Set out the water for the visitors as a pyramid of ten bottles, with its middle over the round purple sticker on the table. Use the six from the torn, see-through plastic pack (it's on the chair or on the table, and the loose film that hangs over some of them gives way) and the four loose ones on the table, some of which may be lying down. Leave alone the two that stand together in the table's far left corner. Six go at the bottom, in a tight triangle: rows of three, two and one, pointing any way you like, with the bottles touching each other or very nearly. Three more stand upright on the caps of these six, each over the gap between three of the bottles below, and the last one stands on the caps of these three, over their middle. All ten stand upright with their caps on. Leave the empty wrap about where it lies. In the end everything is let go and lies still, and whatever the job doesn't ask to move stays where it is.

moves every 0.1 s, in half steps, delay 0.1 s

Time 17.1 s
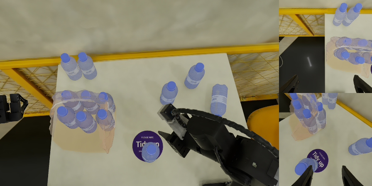C567 R522645290443566548562497578051 L412630296498586551600499504093

R532502571497520497500
R532502571498520498500
R529504573498518498500
R527502576500518500500
R522502579502518502500
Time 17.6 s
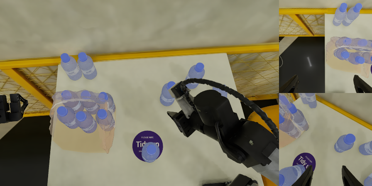C567 R531647304454569556575497566051 L412630296498586551600499504093

R520504580503518503500
R509500557505510503500
R504504552505508503500
R499504551505506505500
R502508555505508503500
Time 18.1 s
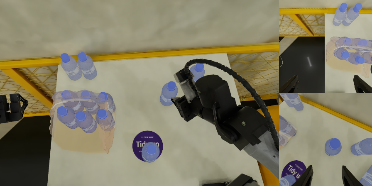C567 R535650316461570560582497557051 L412630296498586551600499504093

R501506543505506503500
R495504534505502503500
R493504530505502505500
R492510528
R494514526
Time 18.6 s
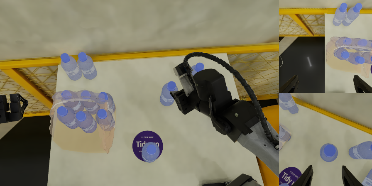C567 R535652321463569562584497554051 L412630296498586551600499504093

R497516523
R499518521
R498522519
R498524517
R501522512
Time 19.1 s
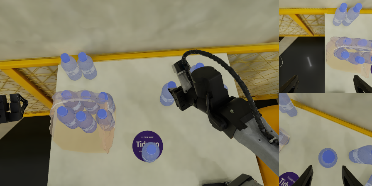C567 R534653325462567564584497553051 L412630296498586551600499504093

R502520508
R503518505
R503518503
R503520503
R502520502
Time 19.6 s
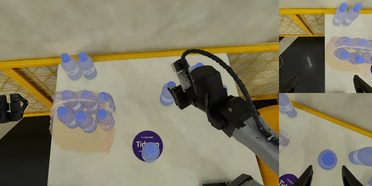C567 R533653326462567564585497553051 L412630296498586551600499504093

R502518502
R502512500
hold
hold
hold
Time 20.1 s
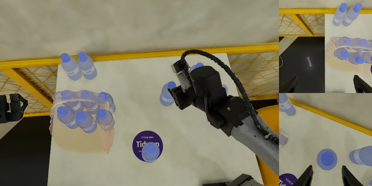C567 R534656326462568563584497554051 L412630296498586551600499504093

hold
R499506504
R496514509500502498500
R493524516
R490530519
R491524516
R491518516
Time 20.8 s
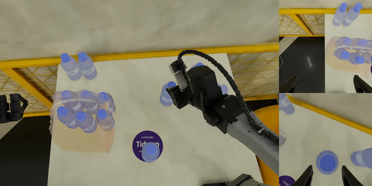C567 R533660328463569562584497554051 L412630296498586551600499504093

R491512514
R493512514
R495514513
R494512512
R494512512
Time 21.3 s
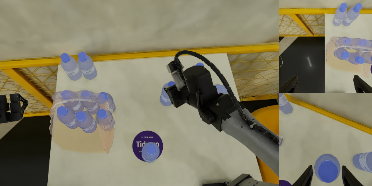C567 R531663330462569562584497554051 L412630296498586551600499504093

R494510512
R497506507
R499502504
hold
hold
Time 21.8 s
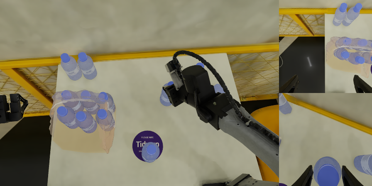C567 R530665331462568562584497554051 L412630296498586551600499504093

hold
R500502502500502500460
R500502502500502500460
R500502502500502500467
R500502500500502500471
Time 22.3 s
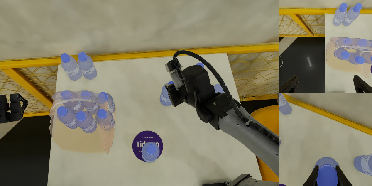C567 R530664331462568563584497554030 L412630296498586551600499504093

R500502500500502498471
R500502500500502500471
R497486507505502503490
R495472513509502504490
R491450516512502508490
R490428521516502509490
R489402515516500509490
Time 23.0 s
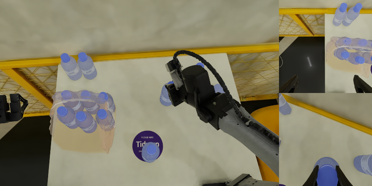C567 R531664332463568563585497553030 L412630296498586551600499504093

R485378507514496507490
R473368490514486509490
R464372467514476509490
R454402441512466508490
R448424426510458506490
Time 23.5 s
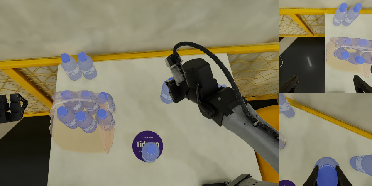C567 R529656330462569561583496556030 L412630296498586551600499504093

R444440423508456508490
R442448425510456508490
R442458425510462508490
R442468425508464508490
R446474432508472510490
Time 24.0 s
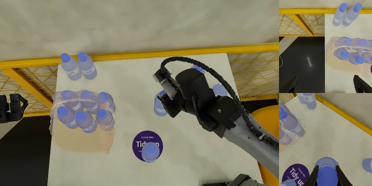C567 R520655317451572550568496573030 L412630296498586551600499504093

R451472446509480512490
R456466459509486514490
R465452481512492516490
R467448491514496517490
R468450495515498519490
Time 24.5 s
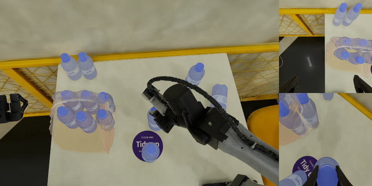C567 R513660306448575541560498580030 L412630296498586551600499504093

R467452491515498519490
R468452493515498519490
R468450495515498519490
R469446497515498519490
R469448497515498519490
